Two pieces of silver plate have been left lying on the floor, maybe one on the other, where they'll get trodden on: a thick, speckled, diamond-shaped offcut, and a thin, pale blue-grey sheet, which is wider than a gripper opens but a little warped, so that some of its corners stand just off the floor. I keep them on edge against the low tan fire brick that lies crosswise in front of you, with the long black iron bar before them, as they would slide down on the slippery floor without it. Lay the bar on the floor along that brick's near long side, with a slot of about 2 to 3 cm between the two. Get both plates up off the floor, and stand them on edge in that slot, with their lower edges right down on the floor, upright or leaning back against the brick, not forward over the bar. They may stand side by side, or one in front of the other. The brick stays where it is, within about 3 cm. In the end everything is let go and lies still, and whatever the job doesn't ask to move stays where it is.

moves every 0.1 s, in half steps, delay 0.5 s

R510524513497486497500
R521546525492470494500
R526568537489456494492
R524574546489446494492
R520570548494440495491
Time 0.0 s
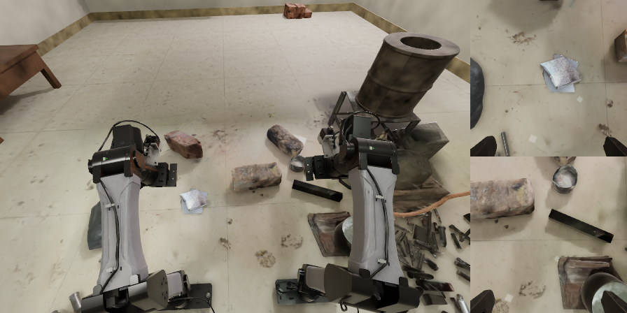C549 R570629346499587550600498505092 L443631341499588547600499502092

R517564548497438495500
R517564548497438495494
R517566545495438496500
R518570544494438498494
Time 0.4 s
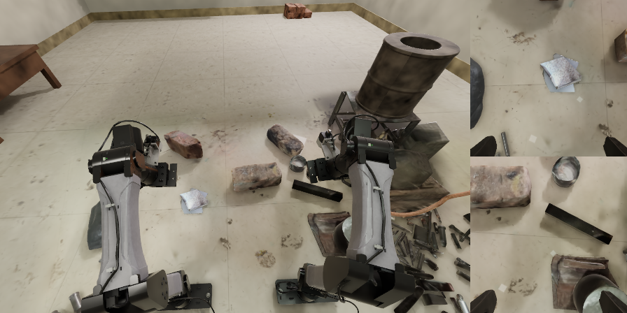C549 R574637349497590543599496515087 L443631341499588547600499502092

R520568542494438498495
R520564542495440496495
R520556545498440496500
R523552548500440497500
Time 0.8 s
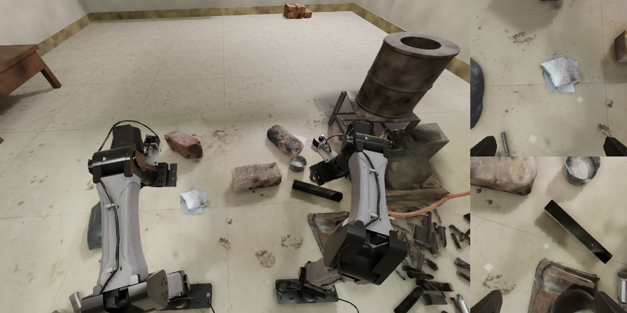C549 R579648355490593535591495540078 L443631341499588547600499502092

R525554544498440496500
R527558543495442496500
R525556536493444496500
R518538522494458498500
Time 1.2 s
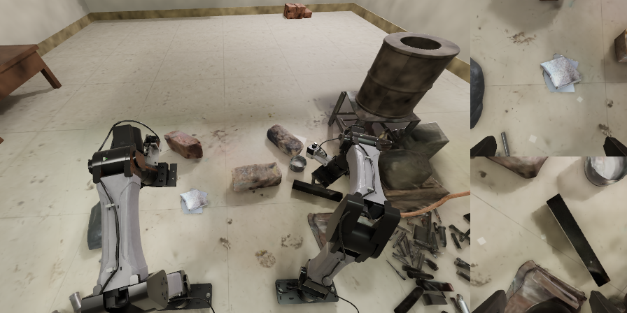C549 R584662361484596523577497564071 L443631341499588547600499502092

R515534510494466498500
R510532500493470499500
R510532503493474499500
R510530500492480501500
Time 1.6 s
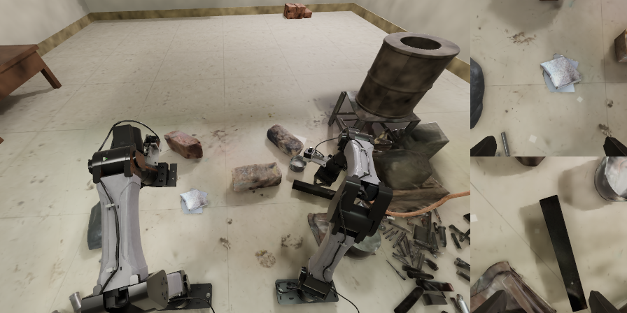C549 R588672369481597516557497582071 L443631341499588547600499502092

R507526498494486501500
R505520497494490501500
R504520495496494502500
R502524494495494503500
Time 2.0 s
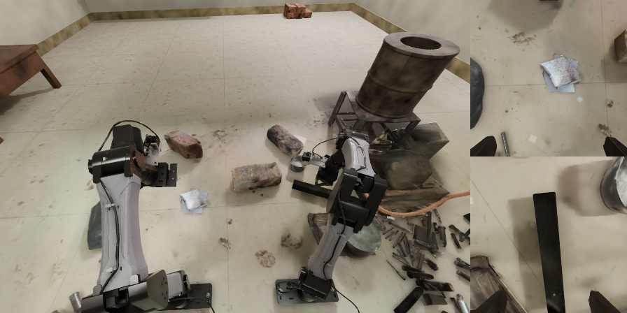C549 R591679373481598512543497590071 L443631341499588547600499502092

R501528493495496503500
R499532489492496504500
R499534486491496505500
R497528485491496505500
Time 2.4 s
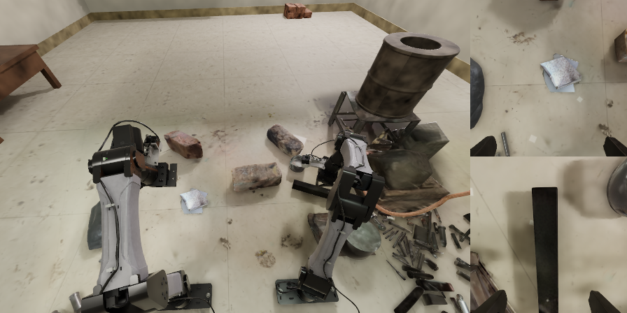C549 R592682374482598510537497593071 L443631341499588547600499502092

R496524483491498505500
R495520481491498505500
R495518481491498505500
R495516481491498505500
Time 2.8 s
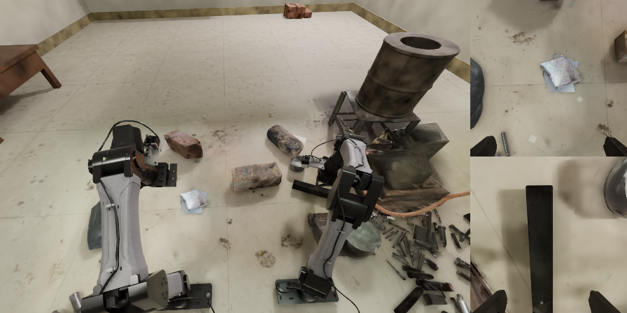C549 R593684375483598511535496593071 L443631341499588547600499502092

R496516483491498505500
R496514483491500505500
R494512485491500505500
R493506486492500504500
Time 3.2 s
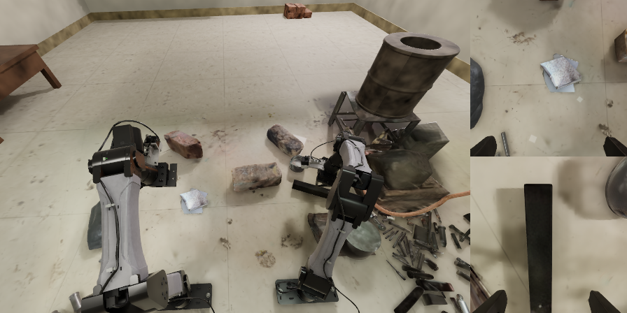C549 R593685376483598511535496594071 L443631341499588547600499502092

R493502489495500503500
R495498491
R497498495
R497498497
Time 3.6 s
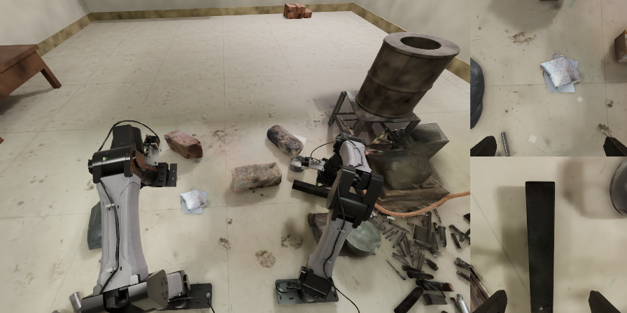C549 R593686375482598509534497594071 L443631341499588547600499502092

hold
hold
hold
hold
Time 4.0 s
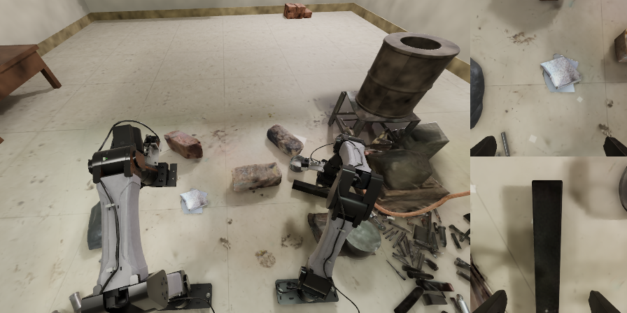C549 R592687374481598507534500594071 L443631341499588547600499502092

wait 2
R506514499496500486500
R514532499492500472500
R520546498488500467500
R521546507492502465500
R520536514499504470500
R518536515501504477500
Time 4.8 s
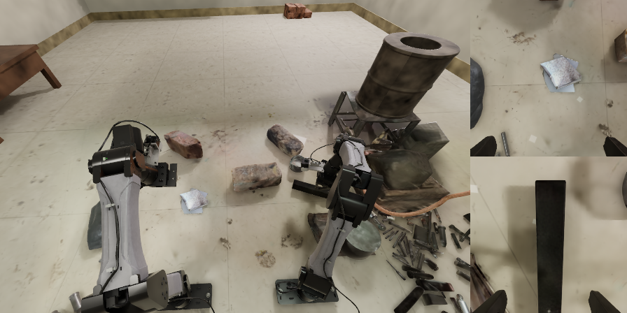C549 R592687373481598506534501594071 L443631341499588547600499502092

R517532517503506484500
R515530520503504487500
R510530519503504490500
R507526516503504490500
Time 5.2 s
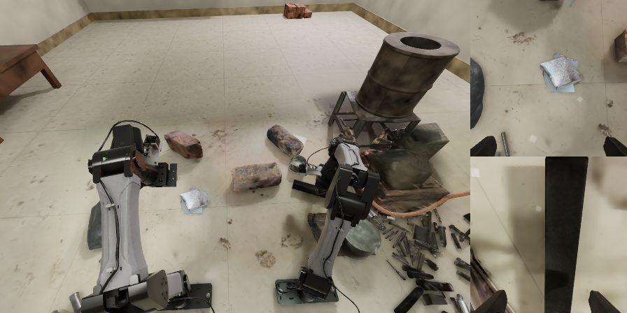C549 R593693370491600499533504594071 L443631341499588547600499502092

R506526515503504490500
R506526515505504491500
R504522517505504491500
R504518517504504493500
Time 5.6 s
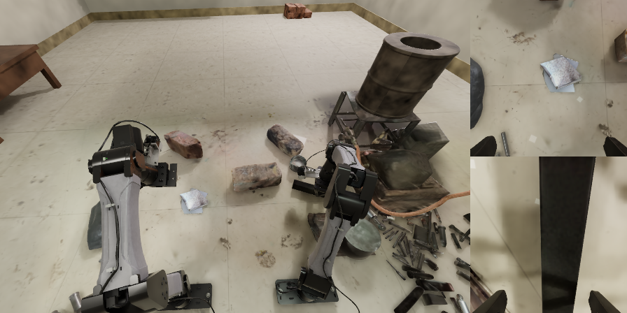C549 R595696370496600498533503594071 L443631341499588547600499502092

R506512518504504493500
R504510517504502493500
R504508517504502493500
R504508517504502493460
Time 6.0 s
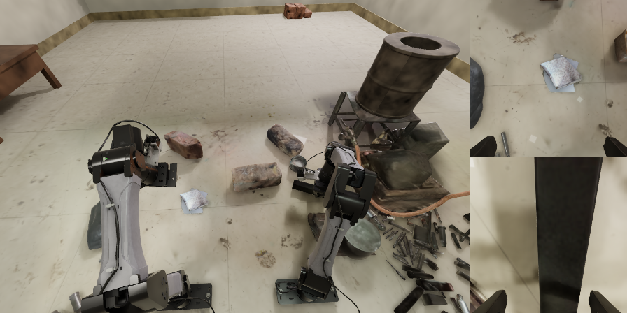C549 R595699370497600498534503594071 L443631341499588547600499502092

R504506514504502493460
R504504511502502494460
R502502501500502497468
R500502500498502499470
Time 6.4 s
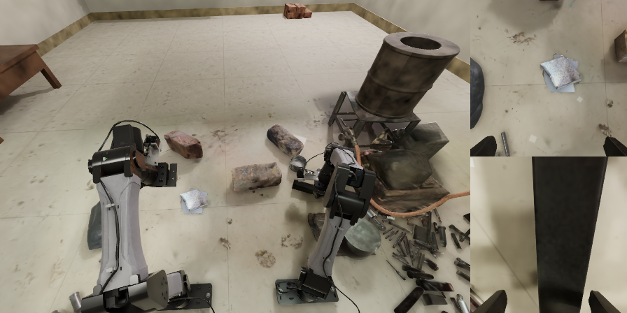C549 R595700370497600498534503594071 L443631341499588547600499502092

R500502500500502500470
R500502500500502500470
hold
hold
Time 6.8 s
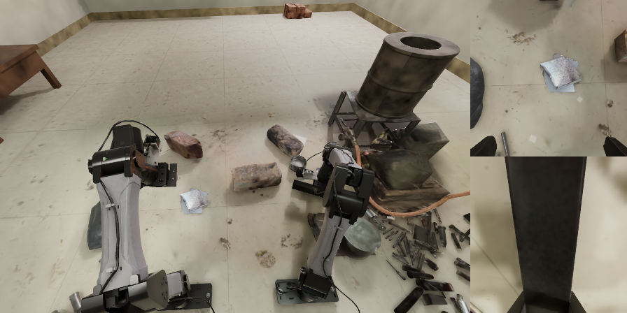C549 R596701372500600500534500594030 L443631341499588547600499502092

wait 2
R498478496500500500490
R499454492
R487434471500488500490
R476414451500478500490
R451408436500468500490
R426402426500458500490
R420396434502456501490
R412398456507458501490
R411398476513462500490
R411398488518466500490
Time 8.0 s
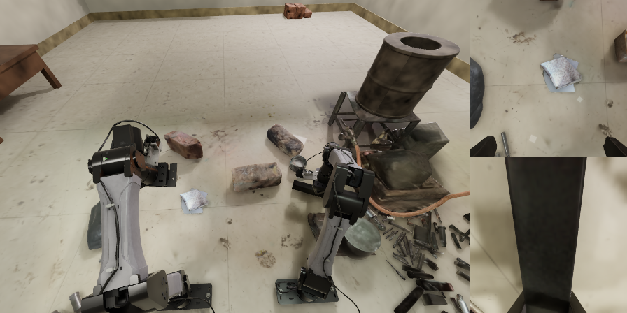C549 R595701371500600499533501594030 L443631341499588547600499502092

R434398498521474499490
R435402503523480501490
R433402509524484502490
R423404511524484502490
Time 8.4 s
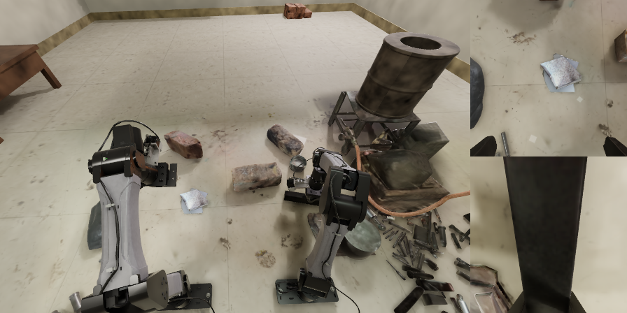C549 R582701360500600490517510598030 L443631341499588547600499502092

R434404510524486502490
R429408511523486504490
R427412512523490504490
R419416513522490505490
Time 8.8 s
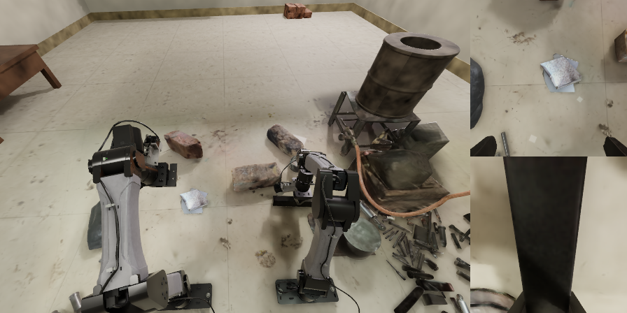C549 R570701358501599488503512599030 L443631341499588547600499502092

R433416515522492505490
R429422519521492507490
R428426524521492507490
R426430530519492508490
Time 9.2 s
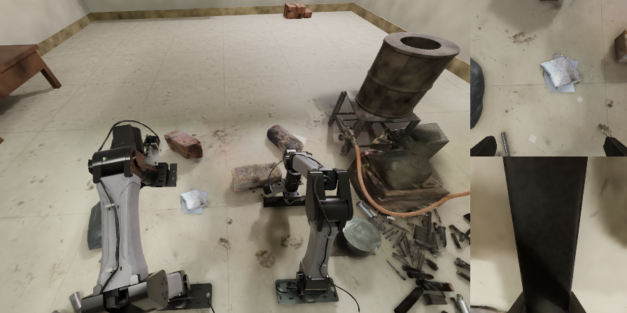C549 R559701359503599489495511599030 L443631341499588547600499502092

R435432532519494508490
R438436540518494510490
R450442542516496508490
R456444541516496508490
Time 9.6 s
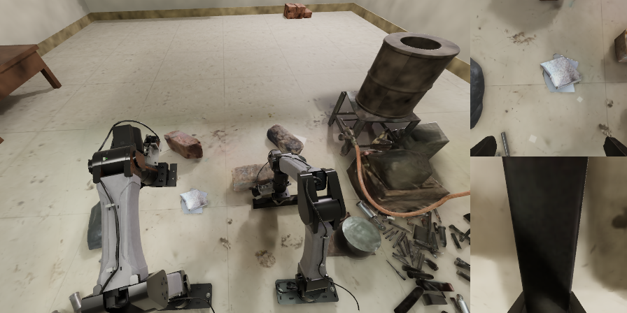C549 R547701358504600491489509599030 L443631341499588547600499502092

R458448538515496510490
R463450535514496509490
R468454536514496509490
R473458535514496509490
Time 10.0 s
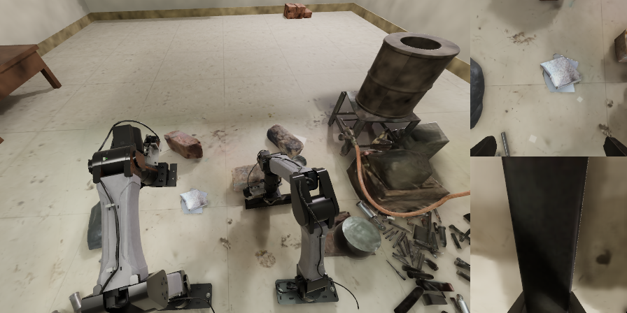C549 R538701359504600493486508599030 L443631341499588547600499502092

R477460538512496510490
R477464541512496510490
R476468542514496509490
R477468541515496510490
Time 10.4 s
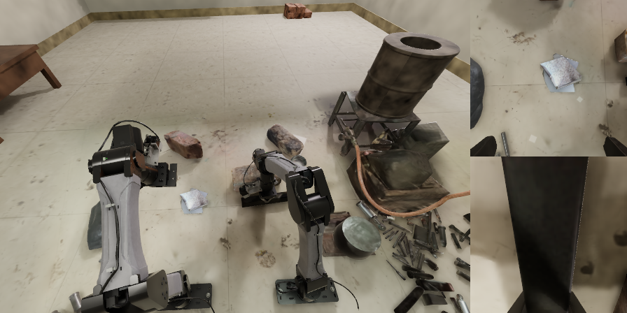C549 R535701361505600494485507599030 L443631341499588547600499502092

R478468539515496510490
R479468537515496510490
R479468537515496510490
R479468537515496510490
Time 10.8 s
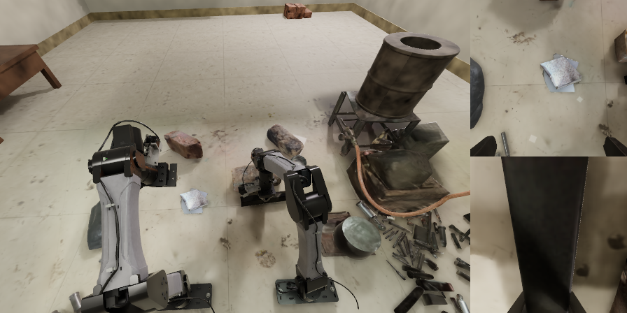C549 R534701362505600493485508599030 L443631341499588547600499502092

R479468537515496510490
R479468535515496510490
R481468529515496510490
R486468520511496509490
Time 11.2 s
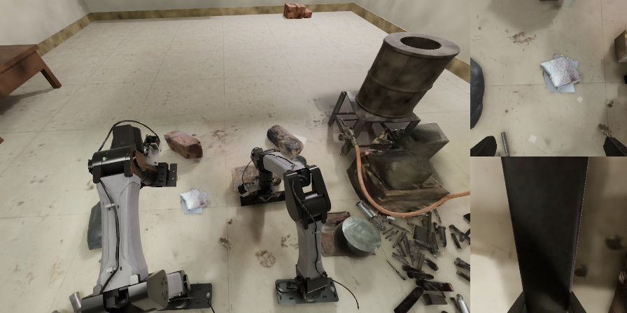C549 R534701362505600492486508599030 L443631341499588547600499502092

R490470512508496506490
R493470505505496507490
R497472500
R504476498
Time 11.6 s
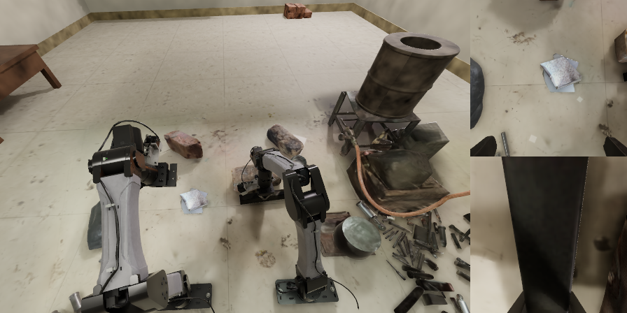C549 R533701365504600495486506599030 L443631341499588547600499502092

R505478497
R505478497
R504478498
R504478498
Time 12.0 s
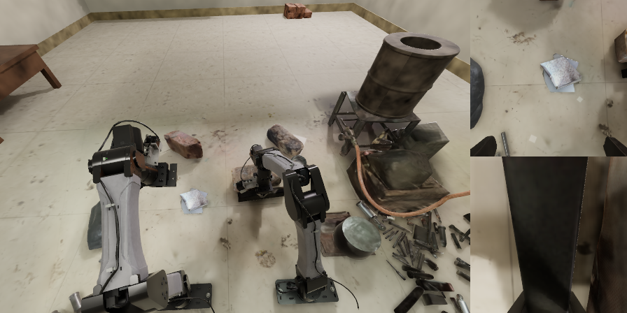C549 R531700367501600498484502599030 L443631341499588547600499502092

R504478498
R503480500
R502486501
R500494503
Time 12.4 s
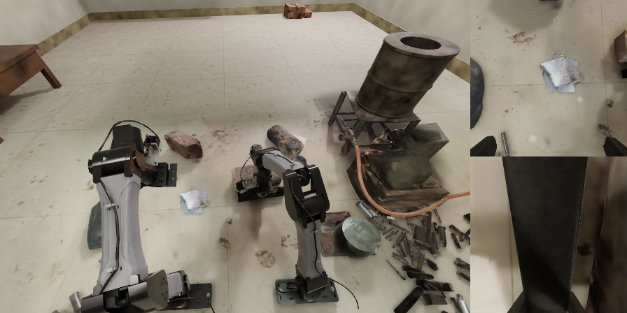C549 R531700367501600498483502599030 L443631341499588547600499502092

R500504503
R500506503
R500506503
R500506503
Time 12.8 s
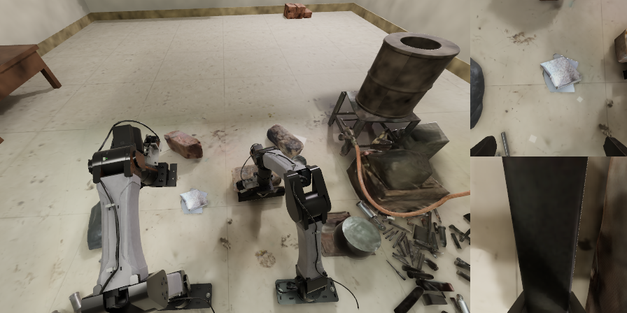C549 R531697367500600499483501599030 L443631341499588547600499502092

R500506503
R500506503
R500506503
R500506503
R500506503
R501512498498502499490
R501516496498504499490
R502518494
R502522494
R504528493
R504532493
R503538490
R506538487497504497490
R506536484495504496490
R506532484495504496490
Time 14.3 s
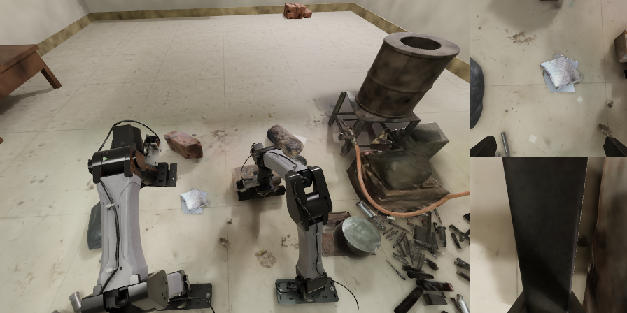C549 R531696367500600500483500599030 L443631341499588547600499502092

R507530485495504496490
R507530485495504496490
R507530485495504496490
R506526487495504496490
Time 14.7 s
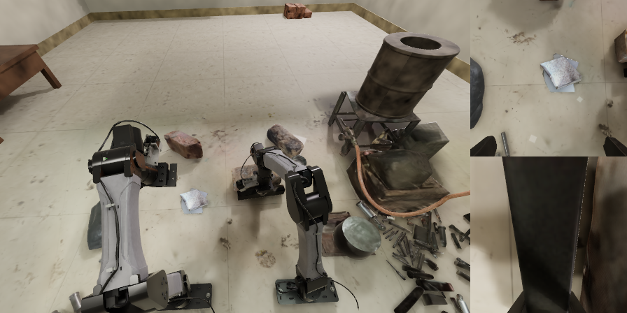C549 R530697368499600501483499599030 L443631341499588547600499502092

R505516491
R503510497
R502508501
R500508500
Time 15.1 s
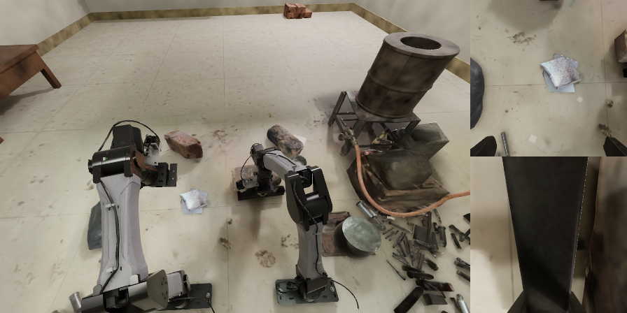C549 R530698367500600501484499599030 L443631341499588547600499502092

R501506496
R501506496
R501506496
R501506496
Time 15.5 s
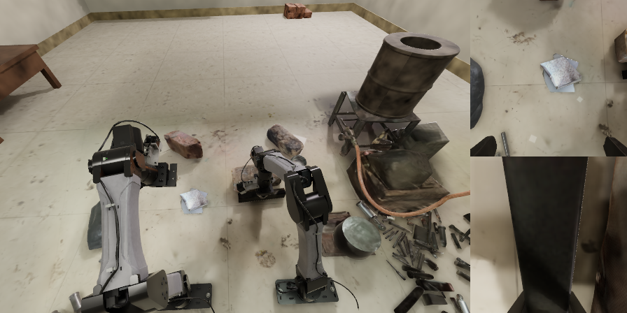C549 R531700366500600500486500599030 L443631341499588547600499502092

R499506494
R499506494
R499504494
R501504496
R501504496
R501504496
R501504496496500502514
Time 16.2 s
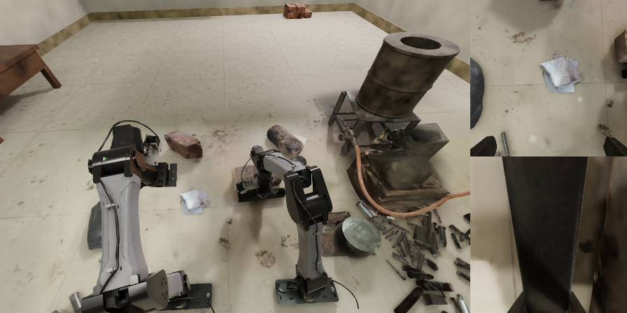C549 R531700366501600501486499599030 L443631341499588547600499502092

R501504496496500502512
R501504496497500500511
R502510488
R504512485494500501500
R503512487494500501500
R503506487494500501500
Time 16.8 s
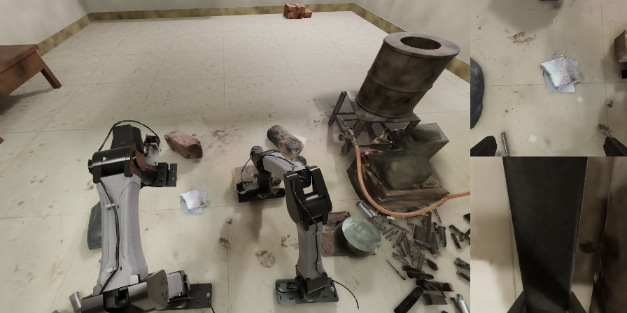C549 R531700367501600501486499599036 L443631341499588547600499502092

R501498486494498501500
R503480487
R502462488
R501436493507500501500
R500416497516500503500
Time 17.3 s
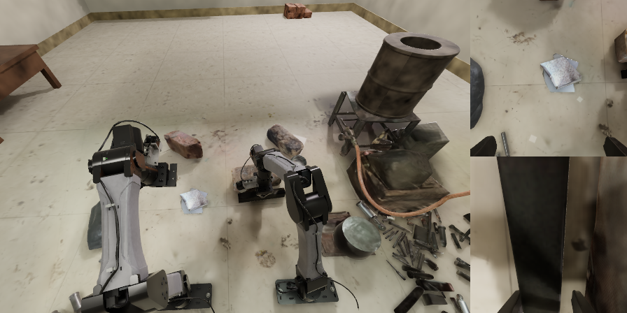C549 R531699368501600502486498599042 L443631341499588547600499502092

R501400496527500505500
R501396493533500504500
R502434491523500501500
R502476494510500498500
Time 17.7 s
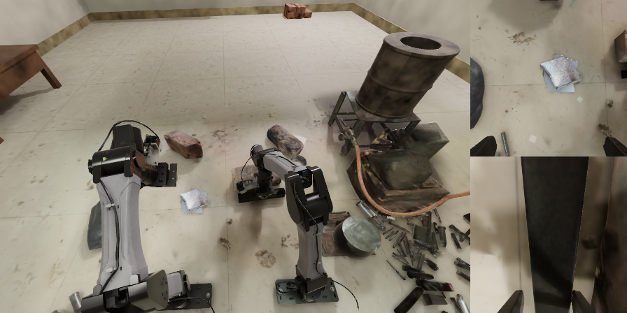C549 R531697365501600499485501599042 L443631341499588547600499502092

R506512499499502494500
R506524499498502493500
R506522499498502493500
R506522502498502493500
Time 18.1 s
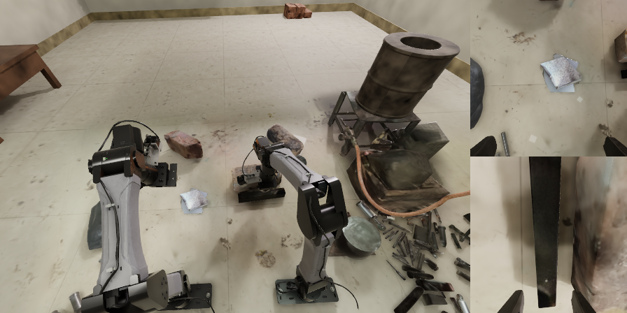C549 R531680365496599514485485598042 L443631341499588547600499502092

R503516505
R502514507
R499514507
R498512506
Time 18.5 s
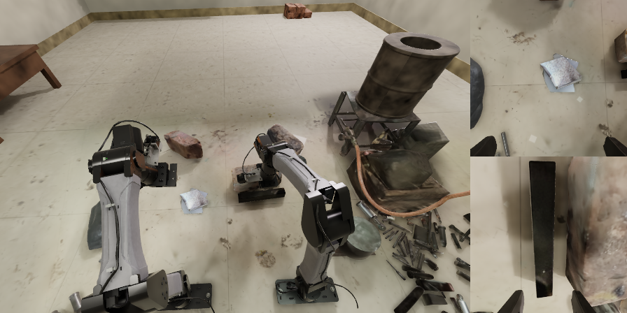C549 R531677364495598517485482597042 L443631341499588547600499502092

R499508504
R497502503
hold
hold
